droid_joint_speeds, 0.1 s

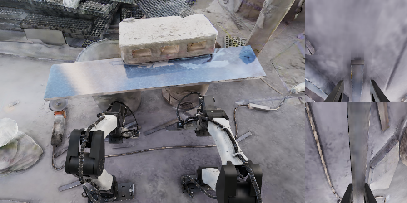R joints -5 69 47 -53 0 -90, 235 -229 106, 26 -2 -97, 96 -8 26, 16. L joints -10 95 48 -42 -8 83, 259 186 15, 4 13 -99, -100 6 -3, 40. Camera -96 10 920, 53 -3 -85, -10 -99 -2

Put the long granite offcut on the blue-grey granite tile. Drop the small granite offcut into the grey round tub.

[0.00, 0.00, 0.00, 0.00, 0.00, 0.00, 1.00, 0.01, -0.05, -0.06, 0.01, 0.00, 0.04, 1.00]
